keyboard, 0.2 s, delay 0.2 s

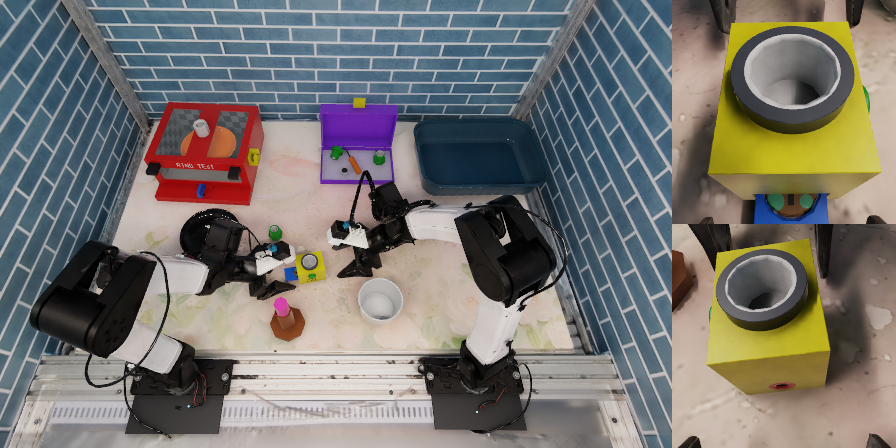R 18 794 373, -77 61 -18, -15 11 98, 73. L -108 810 345, 79 59 17, 21 0 -98, 67. Camera 833, 1 86 51, 100 -1 0

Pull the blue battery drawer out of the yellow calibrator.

R> a2 f1 s5 q1 L> x1
